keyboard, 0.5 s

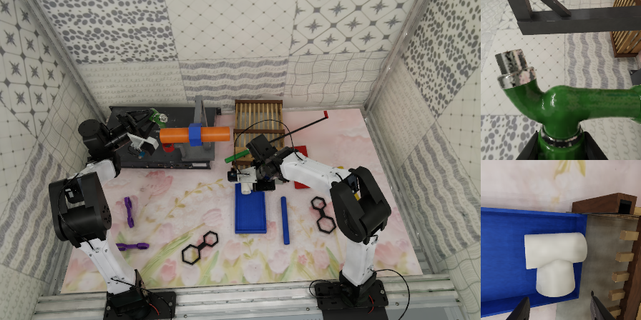R 41 859 503, -23 92 31, -6 -33 94, 53. L -294 673 631, 75 -5 66, 1 100 6, 37. Camera 928, -2 82 57, 100 2 0

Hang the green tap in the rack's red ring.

R> a1 f22 w3 k1 x3 L> a3 f23 x37
